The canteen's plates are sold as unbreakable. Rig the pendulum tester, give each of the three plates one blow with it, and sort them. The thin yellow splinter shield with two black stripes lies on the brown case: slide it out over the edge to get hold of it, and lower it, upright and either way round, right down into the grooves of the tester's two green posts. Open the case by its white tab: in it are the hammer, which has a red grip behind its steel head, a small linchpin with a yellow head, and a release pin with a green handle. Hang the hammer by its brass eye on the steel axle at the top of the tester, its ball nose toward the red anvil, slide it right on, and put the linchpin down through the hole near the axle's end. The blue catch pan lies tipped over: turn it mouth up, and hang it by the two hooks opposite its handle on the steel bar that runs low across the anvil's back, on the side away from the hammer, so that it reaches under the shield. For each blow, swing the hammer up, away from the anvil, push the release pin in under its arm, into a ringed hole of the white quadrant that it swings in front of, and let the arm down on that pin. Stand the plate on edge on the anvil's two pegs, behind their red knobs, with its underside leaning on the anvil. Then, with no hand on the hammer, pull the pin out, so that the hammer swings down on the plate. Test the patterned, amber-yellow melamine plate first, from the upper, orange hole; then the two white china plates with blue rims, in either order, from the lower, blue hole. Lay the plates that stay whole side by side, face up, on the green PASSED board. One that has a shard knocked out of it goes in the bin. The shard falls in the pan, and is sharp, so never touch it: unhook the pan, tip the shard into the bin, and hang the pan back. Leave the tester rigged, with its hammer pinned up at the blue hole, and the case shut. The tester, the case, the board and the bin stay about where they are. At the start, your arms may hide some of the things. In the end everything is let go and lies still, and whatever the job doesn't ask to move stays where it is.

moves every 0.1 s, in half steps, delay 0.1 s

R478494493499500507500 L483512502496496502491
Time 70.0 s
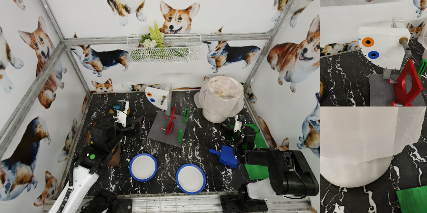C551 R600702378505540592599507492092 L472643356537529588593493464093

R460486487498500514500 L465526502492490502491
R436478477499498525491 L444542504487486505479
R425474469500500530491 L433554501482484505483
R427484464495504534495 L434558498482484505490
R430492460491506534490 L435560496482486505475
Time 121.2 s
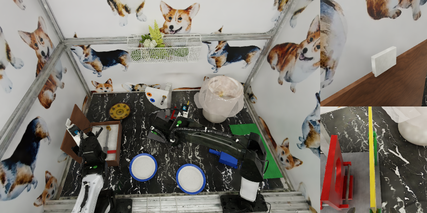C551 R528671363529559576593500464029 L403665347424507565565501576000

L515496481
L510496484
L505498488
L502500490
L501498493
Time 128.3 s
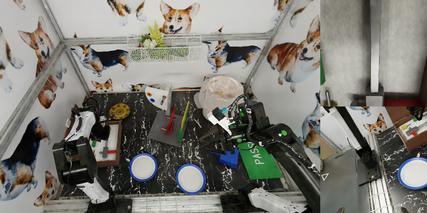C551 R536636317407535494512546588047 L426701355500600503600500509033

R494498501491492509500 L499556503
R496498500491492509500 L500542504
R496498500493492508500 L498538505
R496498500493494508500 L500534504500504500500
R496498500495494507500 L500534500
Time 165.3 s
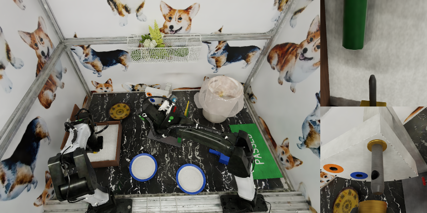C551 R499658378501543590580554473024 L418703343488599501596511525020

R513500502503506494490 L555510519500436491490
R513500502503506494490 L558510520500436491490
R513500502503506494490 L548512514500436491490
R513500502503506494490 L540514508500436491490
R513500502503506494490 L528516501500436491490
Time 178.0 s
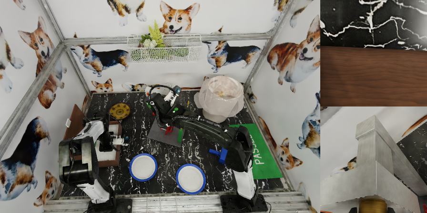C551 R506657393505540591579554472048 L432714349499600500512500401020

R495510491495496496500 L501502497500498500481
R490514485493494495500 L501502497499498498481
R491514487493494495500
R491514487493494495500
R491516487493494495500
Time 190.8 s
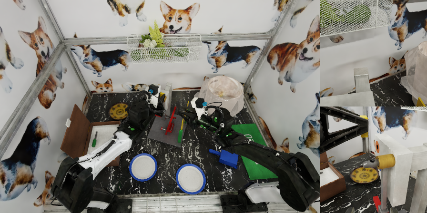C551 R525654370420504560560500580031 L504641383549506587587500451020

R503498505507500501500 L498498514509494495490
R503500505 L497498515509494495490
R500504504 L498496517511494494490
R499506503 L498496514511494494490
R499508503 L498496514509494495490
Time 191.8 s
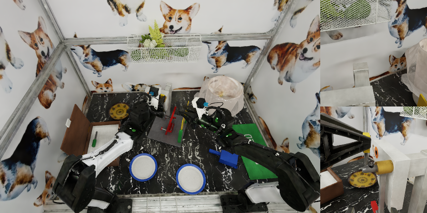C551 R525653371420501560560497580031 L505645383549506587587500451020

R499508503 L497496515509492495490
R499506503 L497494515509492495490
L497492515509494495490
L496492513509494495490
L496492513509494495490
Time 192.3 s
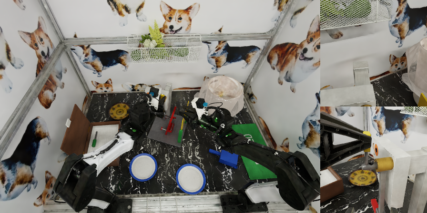C551 R525654371420502560560497580031 L505645384548506587587500452020

L498492513509494495490
L498492513509494495490
L498492513509494495490
L498492513509494495490
L498492513507494496490
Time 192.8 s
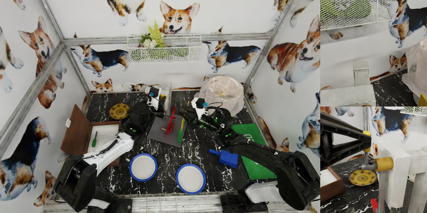C551 R525654371420502560560497580031 L505645384548505587587500452020

L498492513507494496490
L498492513507494496490
L496492513507494496490
L496492513507494496490
L498492513507494496490
L498492513507494496490
L498492513507494496490
L498492513507494496490
L498492513507494496490
L498492513507494496490
L495492512507494496490
L496492509505494497490
L496492505504496498490
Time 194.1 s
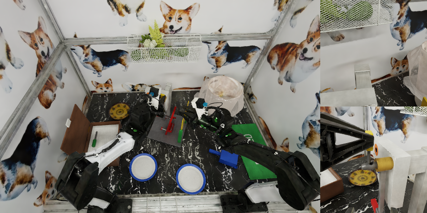C551 R525654371420502560560497580031 L505645385547503588588500453020

L497492504
L498492501
L498492501
L498492501
L498492501
L498492501
L498492501
L500492500
L500494500
L500496500
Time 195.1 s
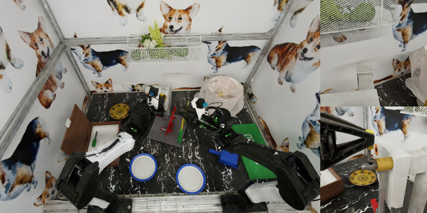C551 R525654371420502560560497580031 L504645385546502589589500454020

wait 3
L501498502
L501500502
L501502502
L503502501
L503506501
L503508501
L503510501
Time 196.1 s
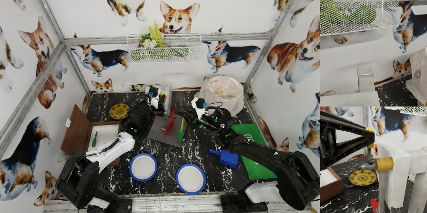C551 R525654371420502560560497580031 L504644385546501589589499454020

L503512501
L503514501
L502516499
L502516499
L502514499
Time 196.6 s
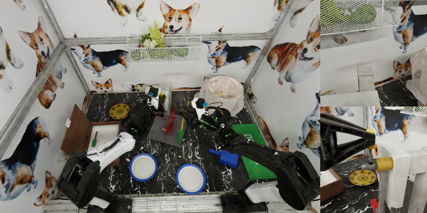C551 R525654371420502560560497580031 L504645386546501589589499454020

L503512501
L503514501
L502516499
L502516499
L502512499
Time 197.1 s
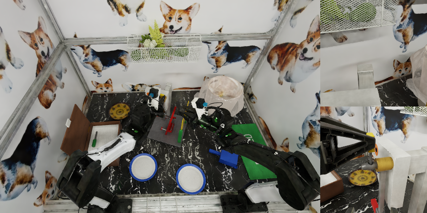C551 R525654371420502560560497580031 L504647386546501589589499454020

L502508499
L502508499
L502510499
L502510499
L502510499
L502510499
L502508499
L503508501
L503506501
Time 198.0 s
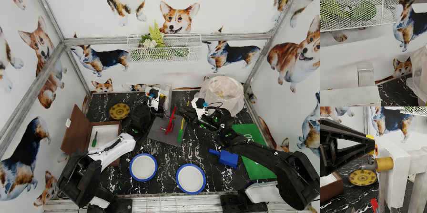C551 R525654371420502560560497580031 L504647386546501589589499454020

L502504499
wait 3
L502506499
L502512499
L500514500
L501516502
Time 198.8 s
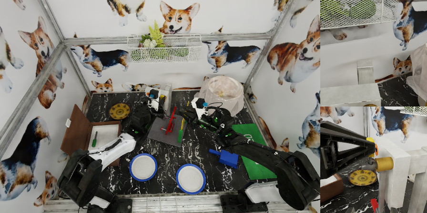C551 R525654371420502560560497580031 L504649385546501589589500454020

L501518502
L501518502
L500512500
hold
hold
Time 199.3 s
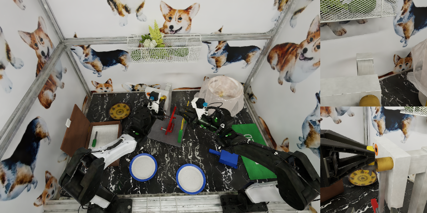C551 R525654371420502560560497580031 L504652386546502589589500454020

hold
hold
R509506495495500494500 L501498502502500499520
R516512492491500487500 L501498502502500499520
R526520484487500480500 L501500502500500500518
R531518477486500473500 L500502500
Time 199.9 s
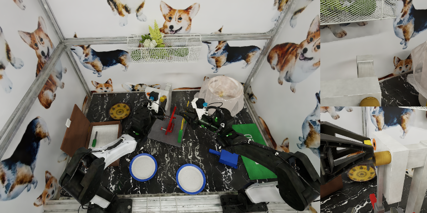C551 R527656371421508560560498580031 L504651386546501589589499454038

R533522472483498473500 L500504500
R534530469482498469500 L500504500
R535542468478498466500 L500504500
R536550465474498464500 L500504500
R536554465474498464500 L500504500
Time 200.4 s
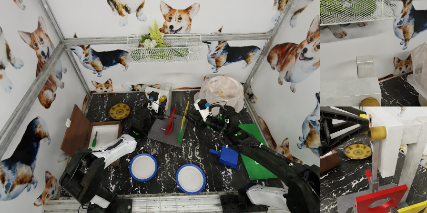C551 R534660367425527560561494579031 L504651386546501589589499454038

R538556465473498462500 L500504500
R542560464472498458504 L492502484
R546562467471498457500 L485498467
R550566467470500455505 L473492449
R553574468468500451500 L466476439
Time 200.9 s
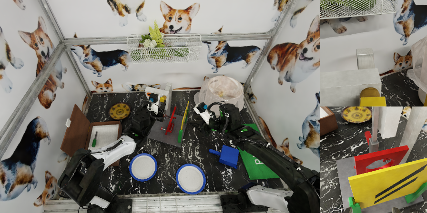C551 R541668363433551554559492580035 L503654382546504589589500454038

R555582467466498448500 L448486453495494503500
R557584466465498446500 L437510470484490508500
R560582464464496444500 L427538486471486513500
R561578461465496446500 L416560494464482517500
R563574461465494446500 L413568493459482517495
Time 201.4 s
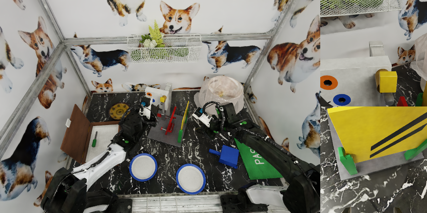C551 R549681360452577542556490583037 L491653376540511591591500459038

R564574458463494447500 L416570490456482516495
R549552463473496460500 L443550489467488510500
R549548463473496460500 L444544488467490510500
R550548463473494460500 L440536488467488510500
R541538470476494467500 L448516491476490506500
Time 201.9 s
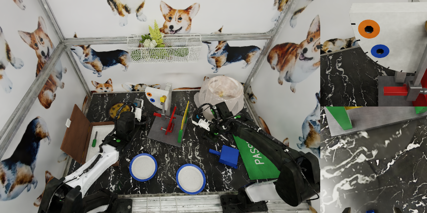C551 R558691357472592528552490585037 L477666375527537589595501470034

R545544465473494465500 L444514488476490506495
R546544463471494461500 L440520488472490508495
R539534466474494468500 L446514492476490506500
R542538464473494465500 L443518489472490508500
R546540463469492462500 L440528488469490509500
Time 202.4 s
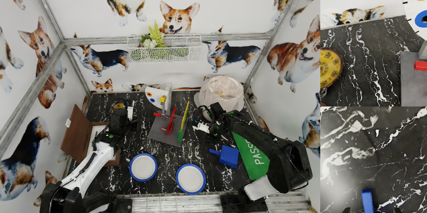C551 R564700355490598515548492587037 L466671374517552584598502479030

R539532466474492466500 L447524489472492508500
R540536464471492466500 L442532487469492509495
R544532459469490462500 L438536485465492511495
R537526463472490467500 L447528489471492509500
R533522463474490471500 L443530487469492509500
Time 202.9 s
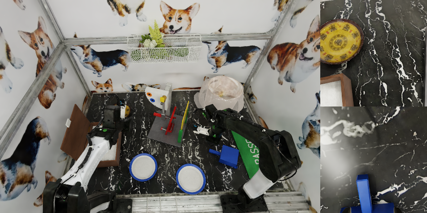C551 R570707353507600502545495589037 L452678373505568573599504489026

R530514462475490474500 L439534482466492509500
R523506466480492479500 L443526487471492509500
R517502468483492484500 L440530484468492508500
R513498468485494488500 L438532480466492509500
R511496469486494489500 L444526484471492509500
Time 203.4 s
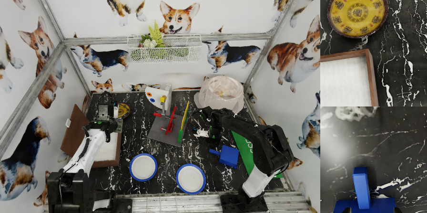C551 R572710352515599497543496590037 L441685371496581558600508495026

R509496470486494491500 L438530480468490508500
R509498470486494491500 L435532480466490509500
R508498471486494491500 L437524483471490509500
R508498471486496491500 L432528481467490510500
R508498471486496491500 L430528478465490511500
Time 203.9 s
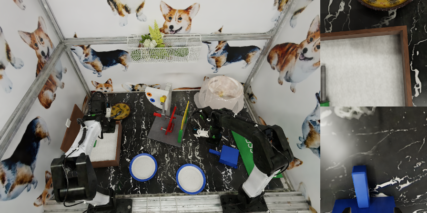C551 R573709352515599497543496590037 L429692369490591541599511501026

R508498471486496491500 L435524480469490509500
R508496471486496491500 L439524478469490509500
R508496471486496491500 L450518477472492508500
R509498473487496493500 L451514480475494508500
R508498476490498494500 L458512479479494507500
